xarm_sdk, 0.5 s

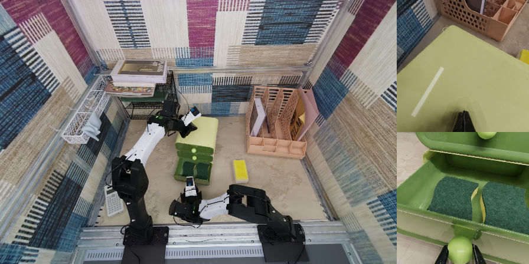R 228 102 40, 94 4 -34, 5 -100 2, 23. L 444 76 240, 35 -70 -63, -90 -43 -3, 0. Camera -115 54 906, 63 0 -78, -2 -100 -2
right.set_servo_cartesian([227.7, 102.5, 39.7, 177.0, -70.2, 5.6])
right.set_gripper_position(208)
left.set_servo_cartesian([444.3, 75.7, 240.1, -177.3, -51.0, -66.7])
left.set_gripper_position(0)

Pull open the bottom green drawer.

right.set_servo_cartesian([179.2, 106.0, 39.9, 177.2, -69.4, 6.1])
right.set_gripper_position(67)
left.set_servo_cartesian([440.6, 74.2, 229.3, -179.9, -49.8, -65.2])
